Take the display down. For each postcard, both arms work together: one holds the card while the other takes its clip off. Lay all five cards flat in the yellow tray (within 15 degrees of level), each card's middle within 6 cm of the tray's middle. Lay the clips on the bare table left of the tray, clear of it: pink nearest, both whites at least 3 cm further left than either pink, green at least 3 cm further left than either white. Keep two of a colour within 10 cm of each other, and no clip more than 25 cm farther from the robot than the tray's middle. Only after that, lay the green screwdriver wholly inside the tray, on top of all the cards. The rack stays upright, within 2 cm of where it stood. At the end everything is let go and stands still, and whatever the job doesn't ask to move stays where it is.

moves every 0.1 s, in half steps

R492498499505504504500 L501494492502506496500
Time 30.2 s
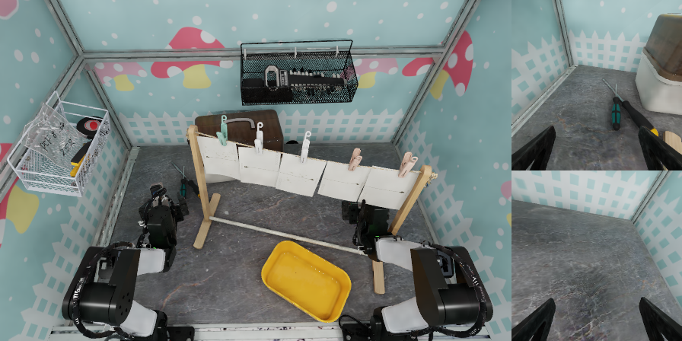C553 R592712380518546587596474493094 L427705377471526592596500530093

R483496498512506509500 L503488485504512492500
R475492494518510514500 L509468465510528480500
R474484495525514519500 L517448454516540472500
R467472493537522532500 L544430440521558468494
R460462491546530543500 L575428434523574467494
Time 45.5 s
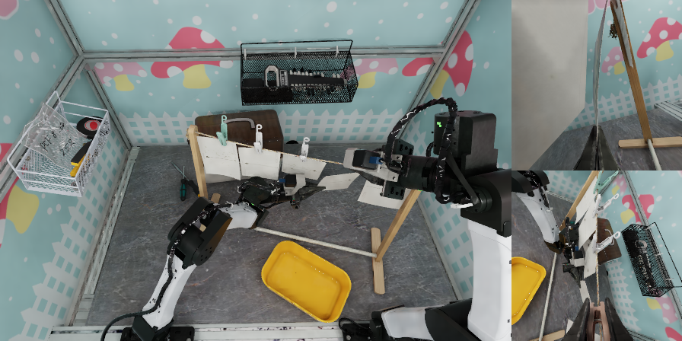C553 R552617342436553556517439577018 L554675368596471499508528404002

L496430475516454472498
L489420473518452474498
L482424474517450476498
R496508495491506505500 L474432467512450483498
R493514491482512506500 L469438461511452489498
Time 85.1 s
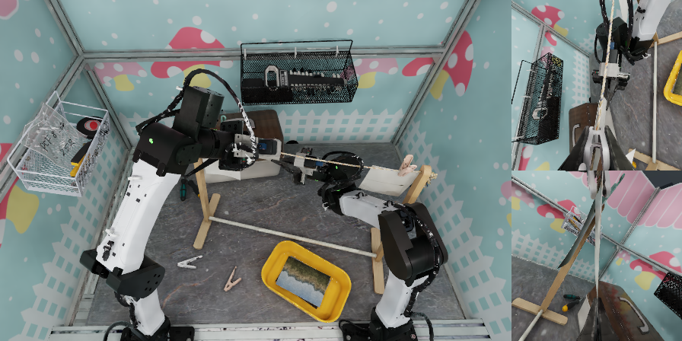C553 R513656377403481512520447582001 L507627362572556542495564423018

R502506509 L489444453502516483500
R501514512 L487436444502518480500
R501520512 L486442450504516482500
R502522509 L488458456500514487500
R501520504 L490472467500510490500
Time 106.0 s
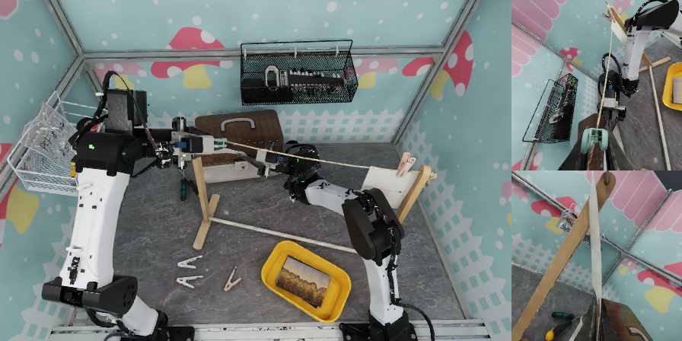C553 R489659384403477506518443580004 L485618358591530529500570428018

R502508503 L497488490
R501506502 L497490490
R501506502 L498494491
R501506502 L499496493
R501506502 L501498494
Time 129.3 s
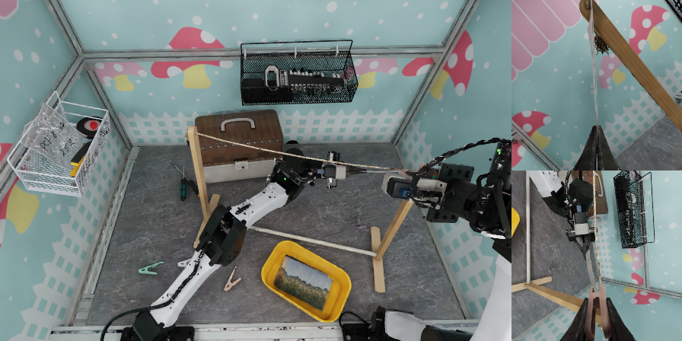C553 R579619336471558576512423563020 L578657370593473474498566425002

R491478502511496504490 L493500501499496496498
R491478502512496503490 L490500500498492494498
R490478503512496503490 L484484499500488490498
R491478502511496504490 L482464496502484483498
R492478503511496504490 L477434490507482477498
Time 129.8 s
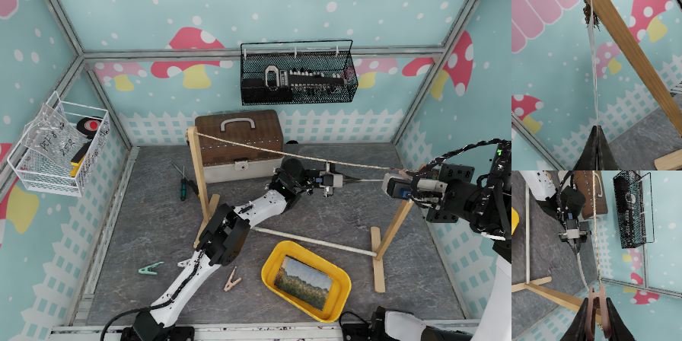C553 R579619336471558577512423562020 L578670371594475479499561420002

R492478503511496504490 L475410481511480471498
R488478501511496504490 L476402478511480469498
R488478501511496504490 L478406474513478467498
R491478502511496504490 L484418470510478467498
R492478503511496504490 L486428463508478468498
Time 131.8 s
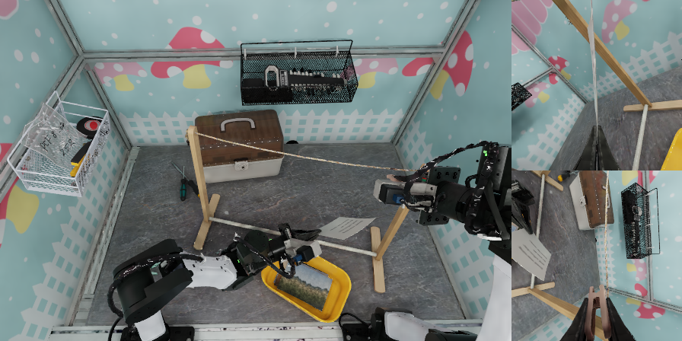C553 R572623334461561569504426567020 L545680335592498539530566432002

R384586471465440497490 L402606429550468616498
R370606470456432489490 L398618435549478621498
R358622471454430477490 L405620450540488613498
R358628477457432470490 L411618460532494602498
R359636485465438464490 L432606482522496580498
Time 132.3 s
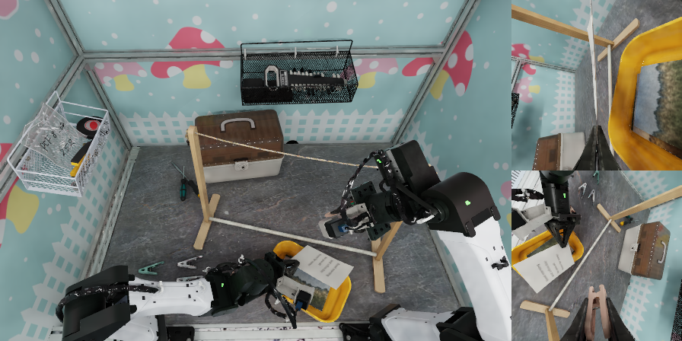C553 R544647327448583520457454578020 L531698321575543551485586451002

R360632490473444465490 L454594493514498557498
R359626491482448474490 L478580504510498535498
R355620494486452483490 L496576511508500519498
R352626496479462493490 L503562508506502508498
R349630498470468503490 L509536508508502497498
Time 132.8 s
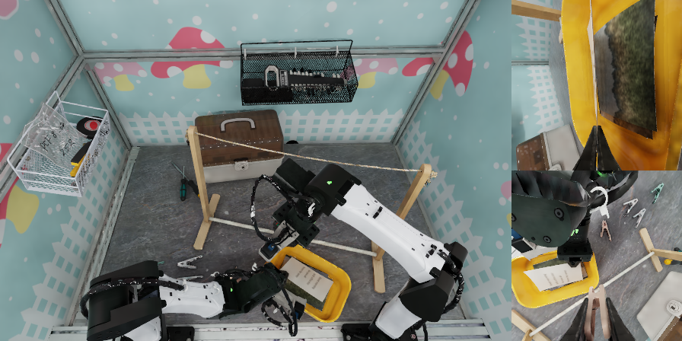C553 R517676325467593487425482564020 L526719321561560552464580451002

R346630498449478519490 L515504506510502490498
R339626496433486532490 L515486506510502487498
R337618493417492547490 L510484503508502491498
R335604494409498559490 L507484502507502492498
R345578497410500567490 L504484502505502494498
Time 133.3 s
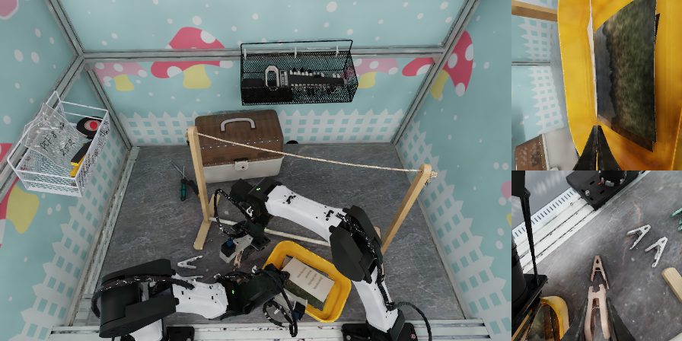C553 R489710326460574447423504563020 L527720322563557553466581453002

R359560501414502572490 L504484502506502495498
R388534499433502567490 L503486500505502496498
R414518496447502559490 L503486500505502496498
R446508496464502545490 L503486500505502496498
R462510500477500536490 L503486500505502496498
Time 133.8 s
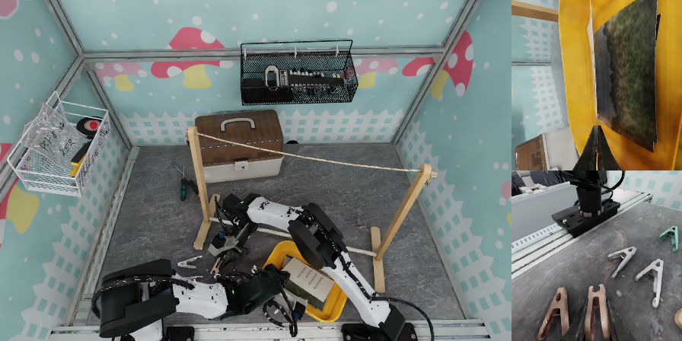C553 R473726326443540428423505564020 L527720322563557553466582453002

R476512498486500524490 L503486500505502496498
R484518499488500517490 L503486500505502496498
R489506499490500513490 L503486500
R492498496491500512490 L503486500
R492492496490500510490 L503488500
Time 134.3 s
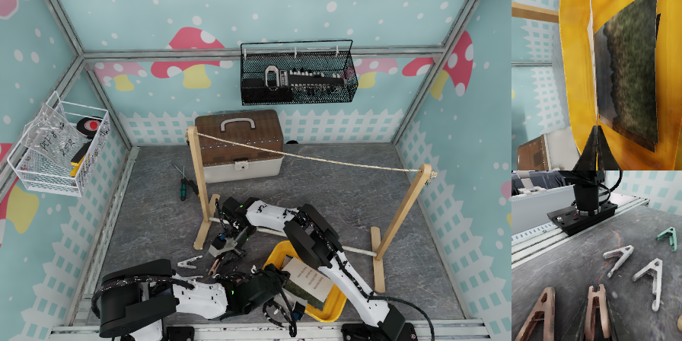C553 R472730326441536428423501564020 L527720322564556553466582454002

R494490495489500509490 L503488500
R498490494488500507490 L501488502
R498492494488500507490 L501488502
R498492494489500506490 L501488502
R498492494489500506490 L501488502
R498492494489500506490 L503488500
R498492494489500506490 L501488502
R497492492489500506490 L501490502
R497492492489500506490 L501490502
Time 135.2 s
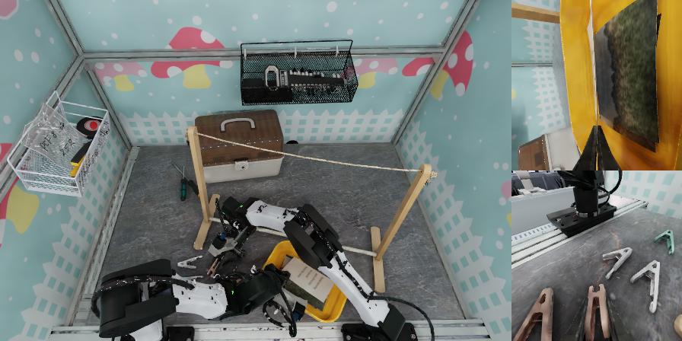C553 R471729326440535428423500564020 L527720322564556553466582455002

R498494494489500506490 L503490500
R501496494490500503490 L501490502
R501496494490500503490 L501490502
R501498494491500502490 L501490502
R501498494491500502490 L501490502
R501498494491500502490 L503490500
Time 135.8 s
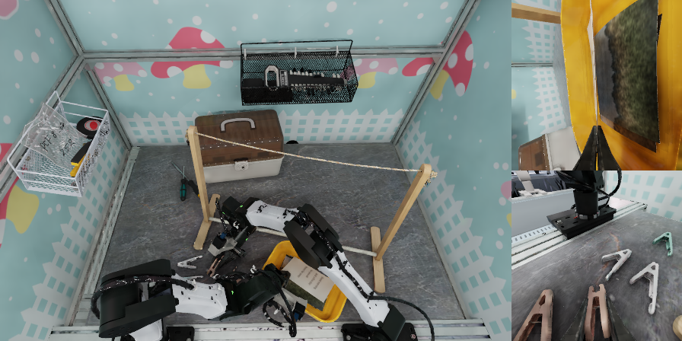C553 R471729326440534428423500564020 L528719322564555553466583455002

R501498494491500502490 L500492500
R501498494491500502490 L500496500
R501500494491500502490
R501500494493500501490
hold
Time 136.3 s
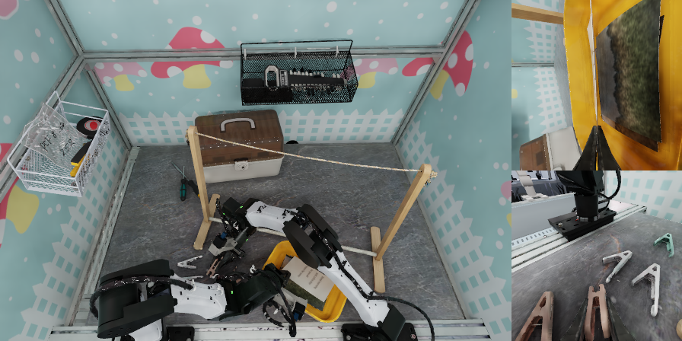C553 R471729326439531427423501564020 L528719322565555553467583455002

hold
hold
hold
hold
R502500499499500498514
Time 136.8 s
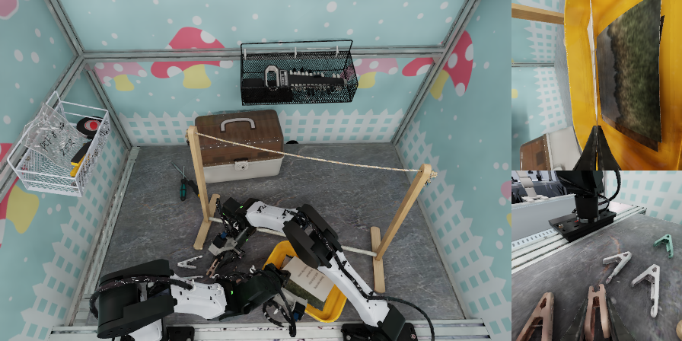C553 R471729326439530427423501564021 L528719322565555553467583455002

R502502499499500498505
hold
hold
hold
hold
hold
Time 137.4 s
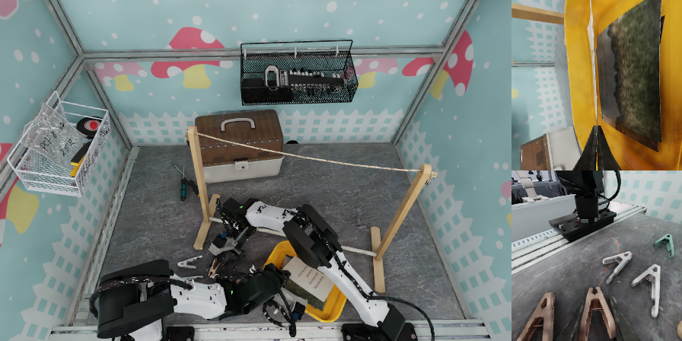C553 R471729326439530426423501564026 L528719322565554553467583455002

R501500502500500500512
R500500500500500500512
R500500500500500500507
hold
hold
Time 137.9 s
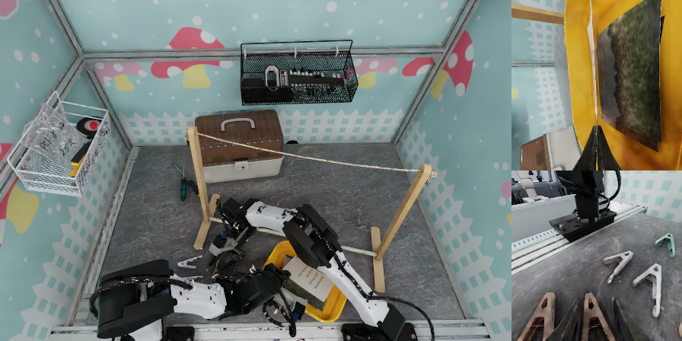C553 R471729325439530426423502564037 L528719322565554553467583455002

hold
R498500501503500500512
R498500501503500500512
R498500501503500500506
R500500503
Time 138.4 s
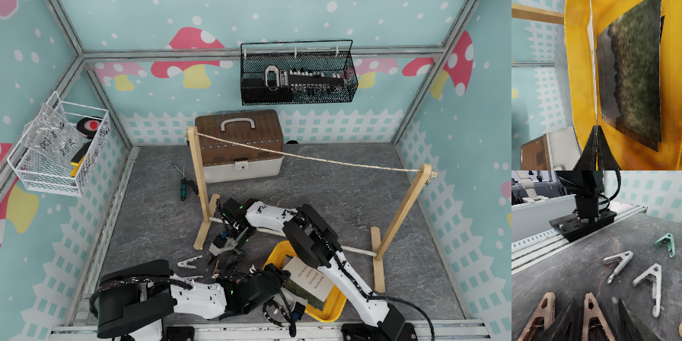C553 R471729325439530426423502564048 L528719322565554553467583455002

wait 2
R500482500
R498464501
R508444504499502496500
R517422509498506491500
R550408525494518477500 L500500500500500500516
R582398540492530463500 L500500500500500500516
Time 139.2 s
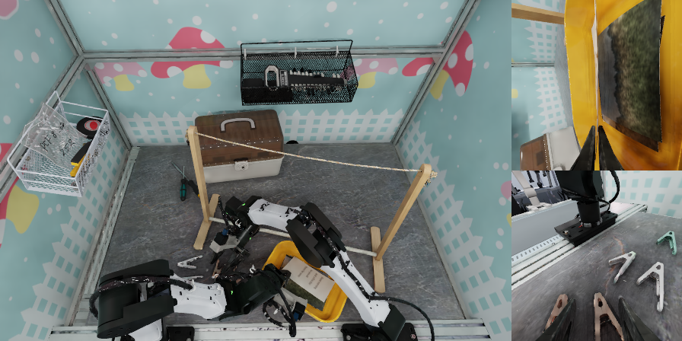C553 R476723325439531427426512566048 L528719322565554553467583455011

R623398554489544450505 L491488492500500500512
R646406561487554441505 L482476484
R663418550492560441505 L468462472
R667426542497560444500 L457460465
R670432517515558448500 L446474476484490499500
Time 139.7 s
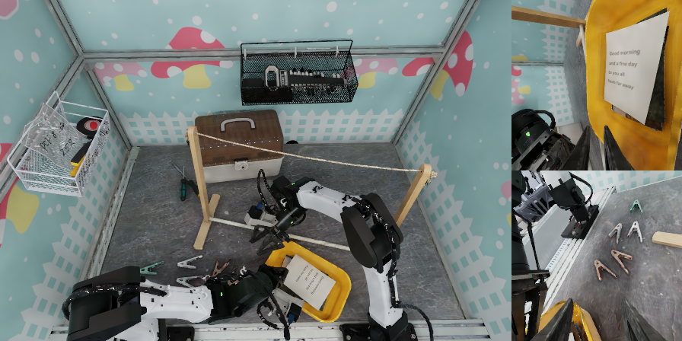C553 R506706335428546448463538585054 L524708319568549555472586457017

R668436501530556451500 L438492495474480495500
R670442477550554451500 L419504520455464484500
R666446469567550450500 L403508538442454474500
R667452466574554452506 L392508546432444464500
R669458467577562455506 L392510541428440457500
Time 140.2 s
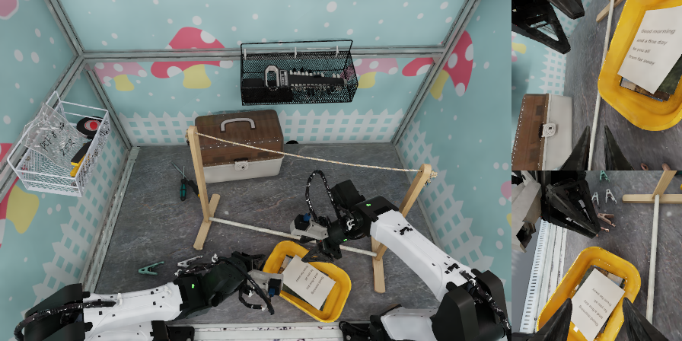C553 R539692325432573492501512599058 L506701327561549562505576435017

R670468474556574461500 L393520535426436454506
R667474476539584469500 L392530531424434455506
R650482484511590479500 L391538529426432454506
R634490479493590488500 L391540529427430453500
R604498480479578496500 L394544527431428450505
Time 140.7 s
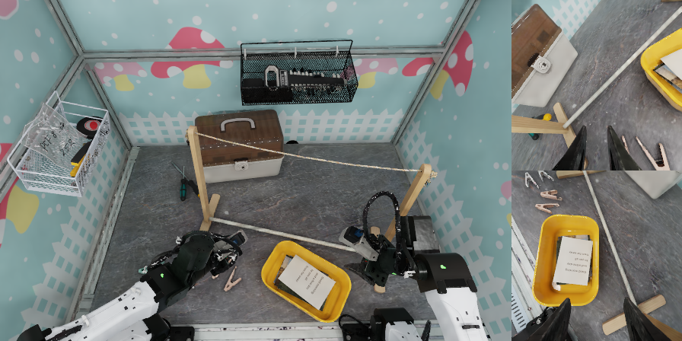C553 R567687320451579538554493584059 L482701339546554571561539431025

R579492481480564500500 L397542527433426450500
R550486486488544501500 L398540529436424451506
R533482490494530499500 L399532533441422450505
R516486495502516499500 L399520543443420453507
R510484500505508496500 L399514553446420453500
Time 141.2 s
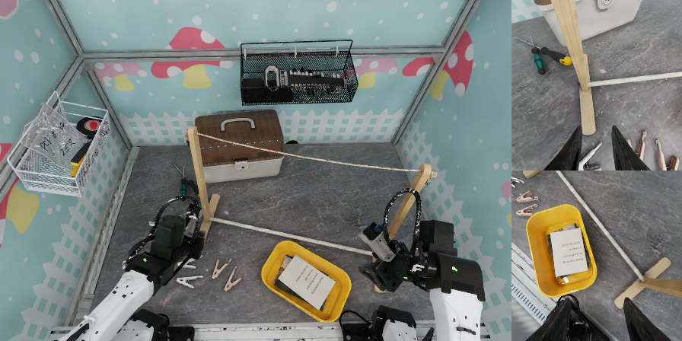C553 R575687317460583540574504568059 L457707349522568570596498472035

R508484504508506497500 L402514566445428465507
R508484507509504495500 L405520574443438476505
R507484509511504494500 L420528593439458490505
R507482509511502494500 L427536605436474499500
R507482509511502494500 L449544613438490505500
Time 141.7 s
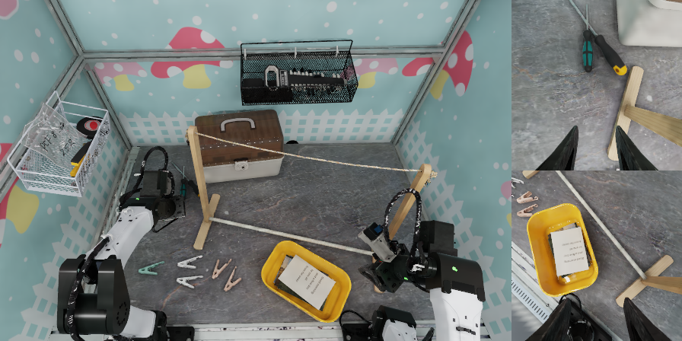C553 R575687316460583539574505567059 L438709369506585553599487510042

R509482511511502494500 L463548612442498507500
R507484509511502494500 L481546593450506511500
R507484509511502494500 L486546577457510513500
R507484509513502495500 L488550547463510514500
R507484509513502495500 L492558529467510513500
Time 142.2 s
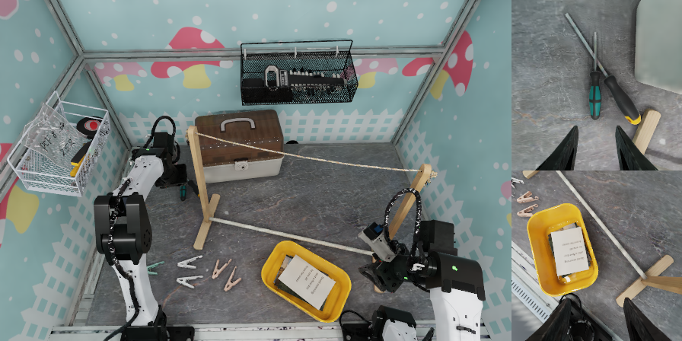C553 R575687316460583539574505567059 L433715398500594534599495513042

R507484509513502495500 L497562502472508509500
R507484509513502495500 L499562488477506506500
R506484508513502495500 L501546482481504505500
R505484509511502494500 L502534483484504502500
R505486509509500495500 L503530485487504503500
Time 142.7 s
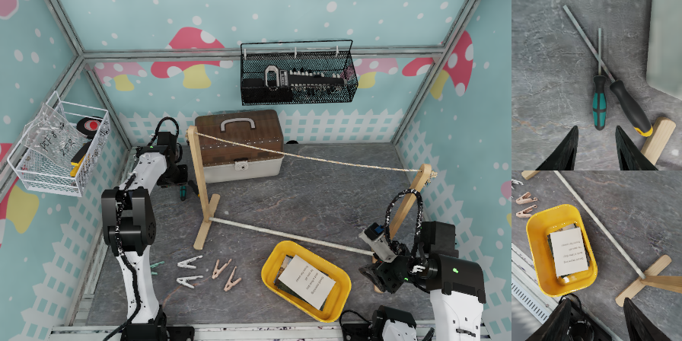C553 R575687316460583540575504566059 L431719399498596529599499513042

R506486511509502495500 L505528484486504501500
R507486509509500495500 L505528484486504501500
R506486511509500495500 L505530484486504501500
R506486511509500495500 L505530484486504501500
R505488509509500495500 L505528484486504501500
R505488509509500495500 L505530484486504501500
R505488509509500495500 L505530484486504501500
R505488509509500495500 L505528484486504501500
R505488509509500495500 L505530484486504501500
R505488509509500495500 L505530484486504501500
R506490508508500497500 L505528484486504501500
R505494506505500496500 L505528484486504501500
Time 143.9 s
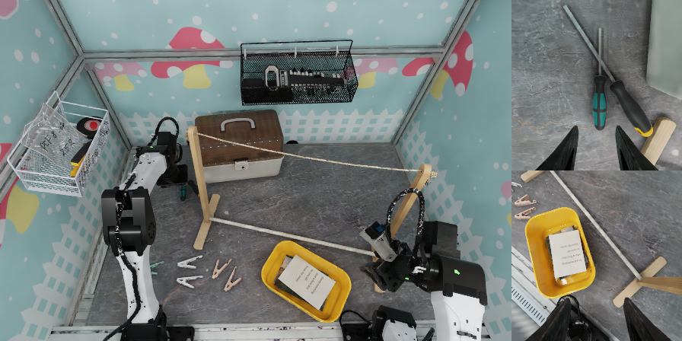C553 R576685317461582542575502566059 L431719399498596529599499513042

R504498505 L505530484486504501500
R502498503 L505530484486504501500
R505498504 L505530484486504501500
R504498502 L505528484486504501500
R504498502 L505528484486504501500
L505524486488504501500
L504518489490504500500
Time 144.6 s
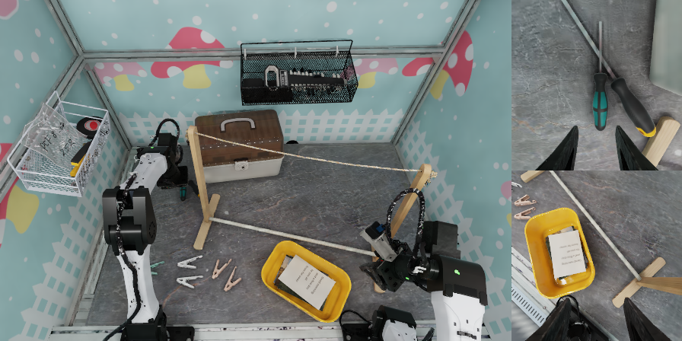C553 R576685317461582543575501566059 L431721398498596527599499512042

L505516491491504502500
L505516491491504502500
L505516491491504502500
L505516491490504500500
L505516491490504500500
L505516491492502499500
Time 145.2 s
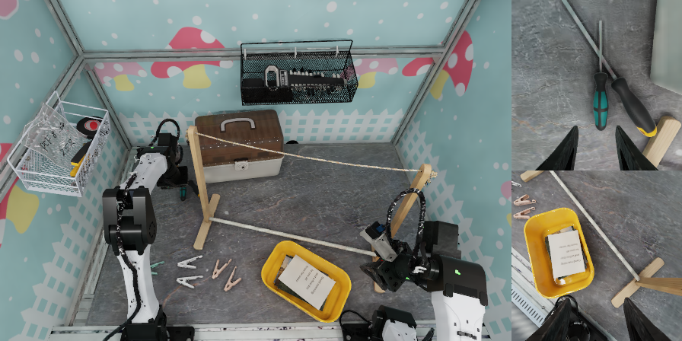C553 R576685317461581543575500567059 L431721398497596527599499512042

L505516491493502501500
L505516491493502501500
L508528497493500501500
L508542501493496501500
L509558505493494501500
L509572508492492499500
L506572508492494499500
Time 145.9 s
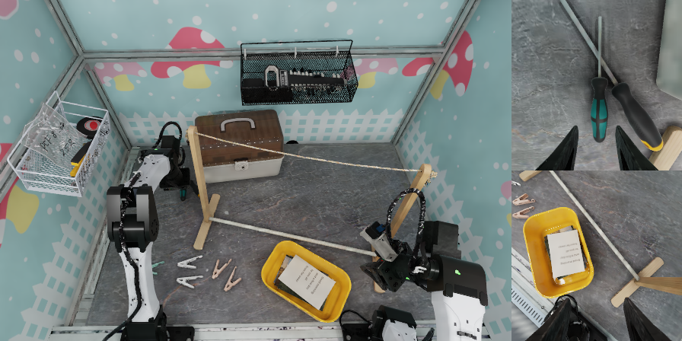C553 R576685317462582543575500566059 L432727400497597526599500514042

L505570506494494499500
L504558505494496499500
L502550503
L503540498
L504532495494498499500
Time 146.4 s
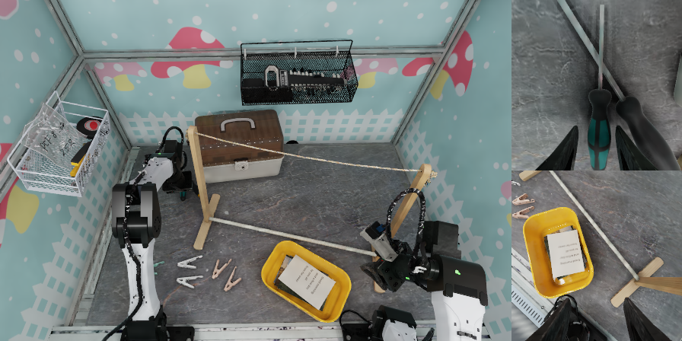C553 R576685317462582543575500566059 L432733402497597526599499515042

L504526492494498499500
L504524489493498501500
L503526488493498501500
L505526486492498499492
L505526486492498499492
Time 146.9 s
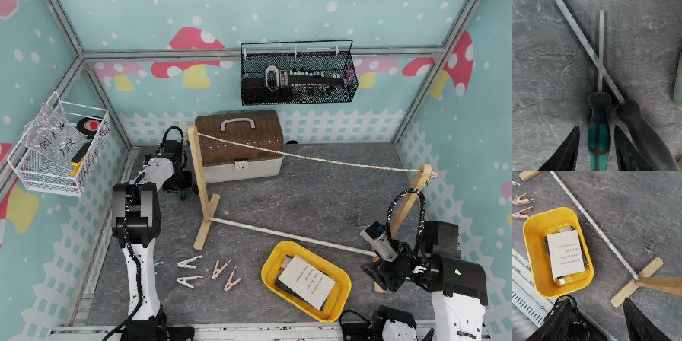C553 R576685317462582543575500566059 L432733402497596527599499515038

L505524486492498499495
L505524486492498499500
L505524486492498499500
L505524486492498499500
L505524486492498499489
L505520486493500501489
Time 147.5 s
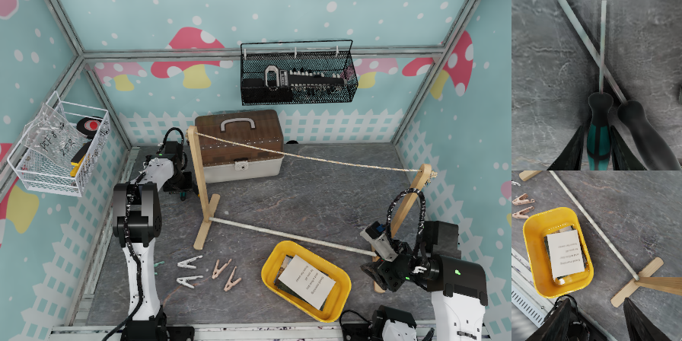C553 R576685317462582543575500566059 L432735402496597526599500516028

L504512489494500499494
L505510491
L505510491
L505510491
L505512491494500499487
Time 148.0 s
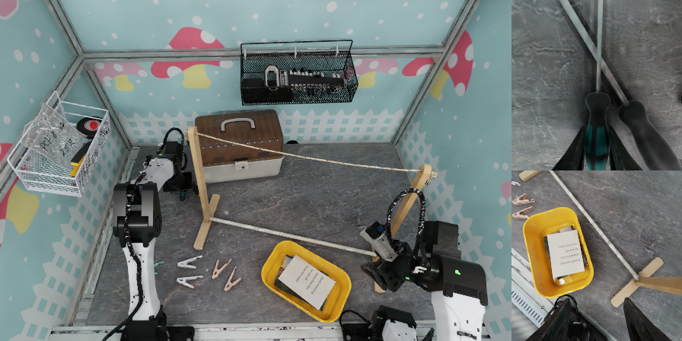C553 R576685317462582543575500566059 L432735402496597526599500516025

L505512491494500499487
L505510491494502499488
L505512491494502499488
L505512491494502499488
L505510491
L505510491
L505502491
L505494491
L505474491
L504456489
L505436494
